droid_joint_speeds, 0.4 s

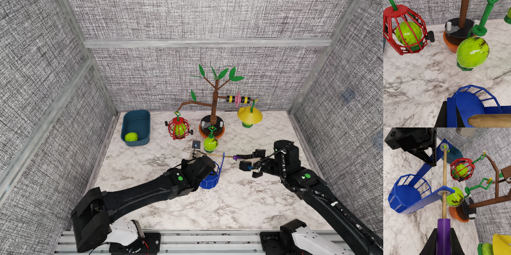R joints 22 54 44 -21 -29 -64, 255 -116 239, 53 72 -45, 73 -12 67, 15. L joints -58 79 55 -21 -39 -33, 282 54 191, 83 -13 -55, -15 -99 0, 4. Camera -123 70 887, 64 0 -77, 0 -100 -1

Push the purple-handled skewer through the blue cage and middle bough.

[0.00, 0.00, 0.00, 0.00, 0.00, 0.00, 1.00, 0.00, 0.00, 0.00, 0.00, 0.00, 0.00, 1.00]
